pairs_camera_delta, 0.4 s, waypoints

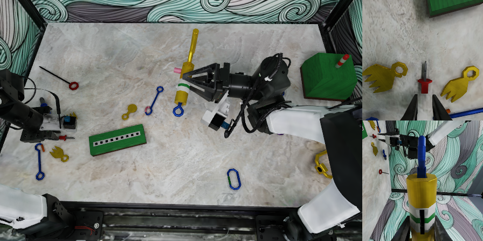R 18 -96 560, -99 -11 -1, 4 -27 -96, 28. L -388 43 722, 16 42 89, 2 90 -43, 19. Camera 698, -2 -42 -91

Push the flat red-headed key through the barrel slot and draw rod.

R: position x=+0 y=+0 z=+0 rotation rx=-0.1 ry=-0.1 rz=-0.3 grip=-28 | L: position x=+5 y=+9 z=+17 rotation rx=+0.4 ry=+0.7 rz=+0.6 grip=+1
